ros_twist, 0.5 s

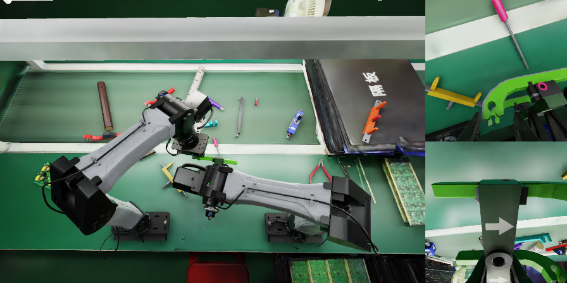R 155 2 120, 43 -6 -90, 16 99 2, 26. L 217 69 151, -10 -16 -98, -24 -95 18, 39. Camera 3 5 773, 38 2 -92, 1 -100 -2

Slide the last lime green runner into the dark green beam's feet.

right_twist: {linear: {x: 0.001, y: -0.002, z: 0.002}, angular: {x: 0.01, y: -0.01, z: 0.01}}
right_gripper: {position: 0.000}
left_twist: {linear: {x: 0.000, y: 0.001, z: 0.000}, angular: {x: 0.00, y: 0.00, z: 0.00}}
left_gripper: {position: 0.039}
